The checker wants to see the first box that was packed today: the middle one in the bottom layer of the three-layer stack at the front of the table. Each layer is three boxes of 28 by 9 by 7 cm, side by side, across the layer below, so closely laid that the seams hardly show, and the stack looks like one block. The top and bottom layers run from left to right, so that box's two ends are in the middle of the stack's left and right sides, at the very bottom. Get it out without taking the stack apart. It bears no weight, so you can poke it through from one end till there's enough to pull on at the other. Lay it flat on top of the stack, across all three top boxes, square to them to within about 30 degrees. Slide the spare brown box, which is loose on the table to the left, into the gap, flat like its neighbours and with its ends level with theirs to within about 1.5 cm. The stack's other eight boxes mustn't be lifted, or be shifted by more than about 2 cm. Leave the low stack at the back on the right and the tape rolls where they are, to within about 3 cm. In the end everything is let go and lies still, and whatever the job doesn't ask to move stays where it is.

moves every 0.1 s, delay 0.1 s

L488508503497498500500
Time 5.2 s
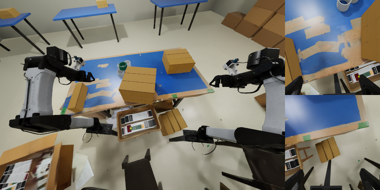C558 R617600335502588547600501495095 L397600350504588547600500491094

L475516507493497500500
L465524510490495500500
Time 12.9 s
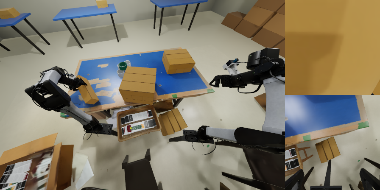C558 R617600335502588547600501495095 L358641366514593534577468555064

L539469537525483482490
L538468538525484482490
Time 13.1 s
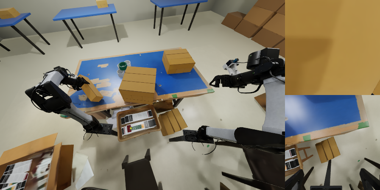C558 R617600335502588547600501495095 L365641369518588544568457560064

L537466539526485481490
L536465540527485481490
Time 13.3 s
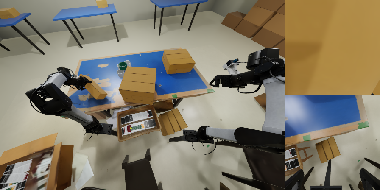C558 R617600335502588547600501495095 L371640373520584551559448562064

L536466540528485481490
L535466541529486482490
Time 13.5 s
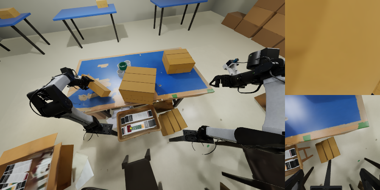C558 R617600335502588547600501495095 L375641375521580557552442563064

L534467541530486482490
L532466542531486483490
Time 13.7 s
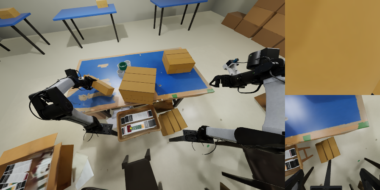C558 R617600335502588547600501495095 L381642378522574563542434563064

L531470541531485483490
L530473541532484484490
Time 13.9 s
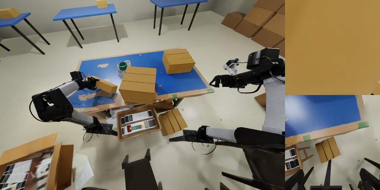C558 R617600335502588547600501495095 L387645380523568569532427561064

L517467536528487489490
L512471534525488492490
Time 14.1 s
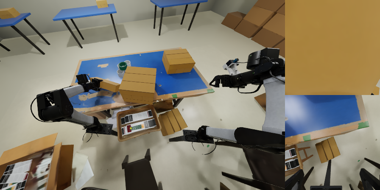C558 R617600335502588547600501495095 L394649382522563574522422559064

L510477535523488493490
L507481530520490495490
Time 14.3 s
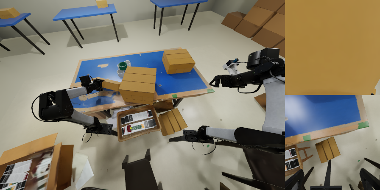C558 R617600335502588547600501495095 L396649384520558579516419556064

L507491524515493496490
L503490522513494497490
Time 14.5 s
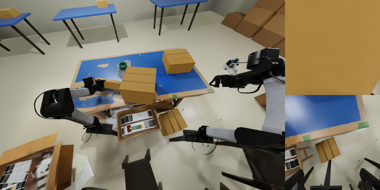C558 R617600335502588547600501495095 L398653385518557580511418556064

L499487524515496499490
L500488522515498499490
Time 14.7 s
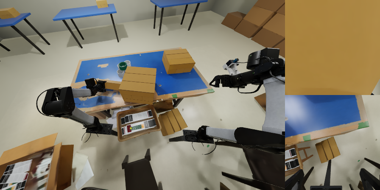C558 R617600335502588547600501495095 L398657386515557581508418557064

L500496514509499500490
L500503507504499500490
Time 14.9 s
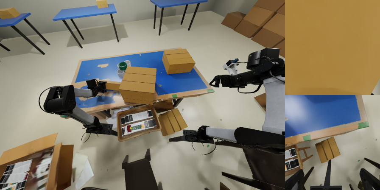C558 R617600335502588547600501495095 L398659386515556581507417556064

L500503505502499500490
L501503504
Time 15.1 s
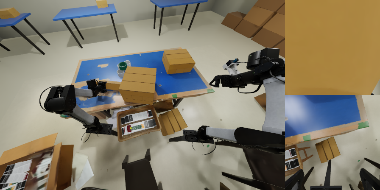C558 R617600335502588547600501495095 L398659387515556582507417556064

L501504504
L501503504501500500531
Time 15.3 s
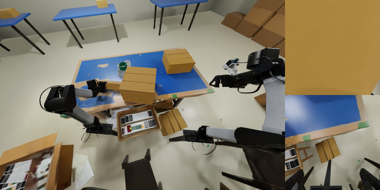C558 R617600335502588547600501495095 L398659387514556582507417555064

L501501504501500500531
L499505495497500501525
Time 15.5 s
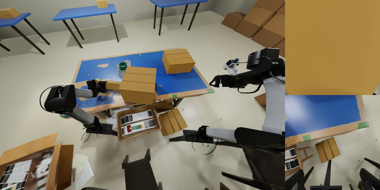C558 R617600335502588547600501495095 L398659387514555582507416555093

L498508487494500501500
L496506480492500502500
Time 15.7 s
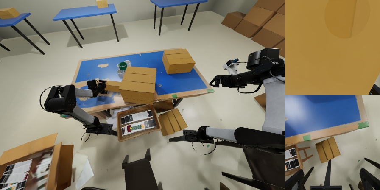C558 R617600335502588547600501495095 L398661386514557581507418557094

L495501475491501503500
L491490478490501504500
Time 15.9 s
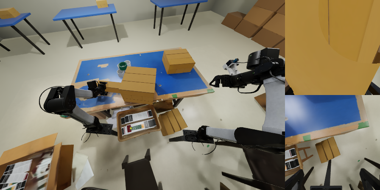C558 R617600335502588547600501495095 L398663381515562577507422562094

L486484482489501504500
L475484493491503502500
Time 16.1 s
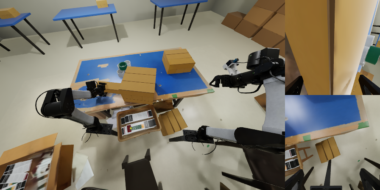C558 R617600335502588547600501495095 L397662378514566574508425566094

L466489500492506498500
L460496502493509495500
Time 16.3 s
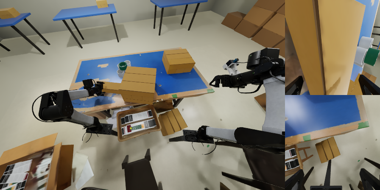C558 R617600335502588547600501495095 L392658377512568572508427568094

L463501502494513493500
L474503501495514492500
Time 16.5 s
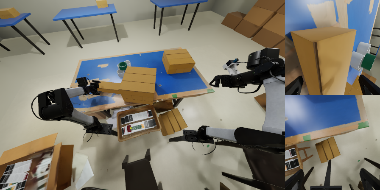C558 R617600335502588547600501495095 L383656378513570570507429570094

L478502505497516491500
L477501508499516490500
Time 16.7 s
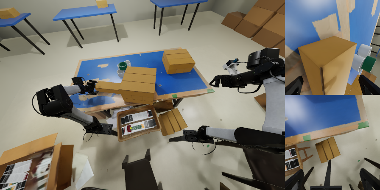C558 R617600335502588547600501495095 L375657379520571567508430571094

L477501510500515491500
L477500514501514490500
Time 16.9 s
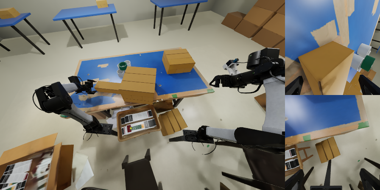C558 R617600335502588547600501495095 L371657380524571566509430571094

L481499520501515488500
L484499521501514489500
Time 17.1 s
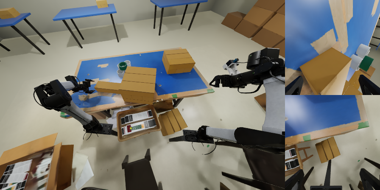C558 R617600335502588547600501495095 L365657383530570565509430571094

L487500523501513488500
L492501520501512488500
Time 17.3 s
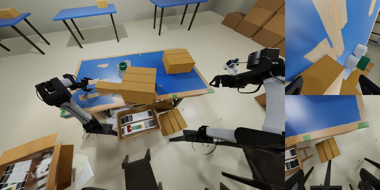C558 R617600335502588547600501495095 L360656388535568564511429569094

L496501517501511488500
L501502507500508490460
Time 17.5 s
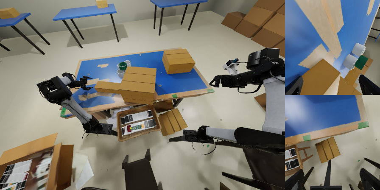C558 R617600335502588547600501495095 L358656392541566563512427568094

L505502499499505492460
L506502496499503494460
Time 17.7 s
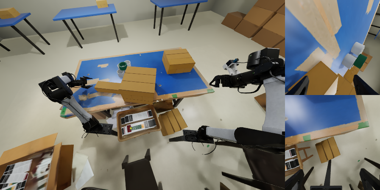C558 R617600335502588547600501495095 L357656394545565562512427567065

L504501499500502495460
L503501500501502496460
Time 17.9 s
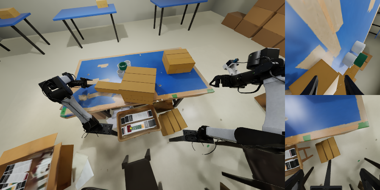C558 R617600335502588547600501495095 L358656393546565561511428568036

L502501500501502496474
L501501501501501497491
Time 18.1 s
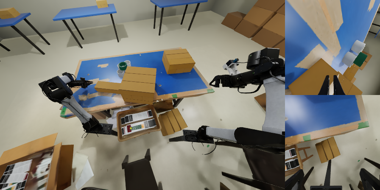C558 R617600335502588547600501495095 L358656393547564561511427568004

hold
hold
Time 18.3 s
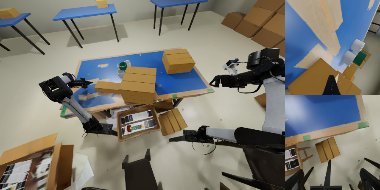C558 R617600335502588547600501495095 L358656393548563561510427567000

hold
L503507500
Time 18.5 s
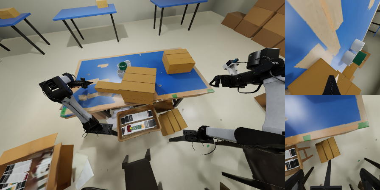C558 R617600335502588547600501495095 L359656393549562561510427567000

L505513499
L507517499
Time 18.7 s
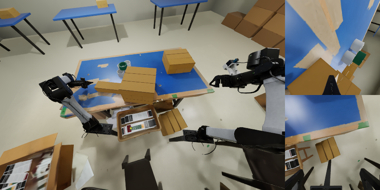C558 R617600335502588547600501495095 L359657393549562561510426567000

L508519498
L507516500
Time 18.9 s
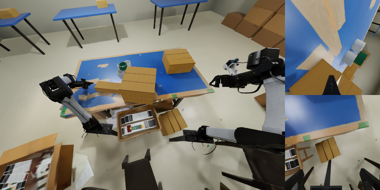C558 R617600335502588547600501495095 L359659392549562561510426567000

L506515501
L506514500
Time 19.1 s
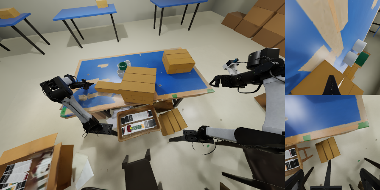C558 R617600335502588547600501495095 L359661392549562561510426567000

L507514500
L509514500
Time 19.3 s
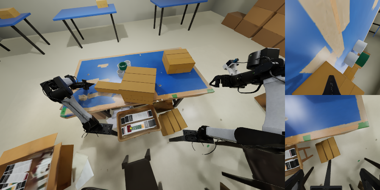C558 R617600335502588547600501495095 L359662392548562562510426567000

L508512501
L508510501
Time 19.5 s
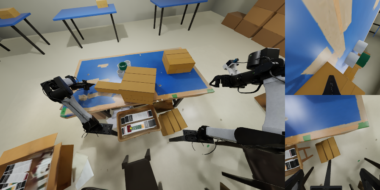C558 R617600335502588547600501495095 L360663392548562562509426566000

L506508500
L506507499
